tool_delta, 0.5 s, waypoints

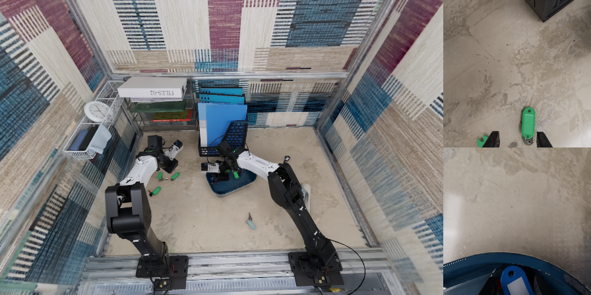R -47 869 482, -55 83 -7, -12 0 99, 35. L -247 782 519, 18 85 49, 82 15 -56, 35. Camera 892, -1 78 62, 100 1 0

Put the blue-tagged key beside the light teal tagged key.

R497502501500501501499 L500500500500500500501
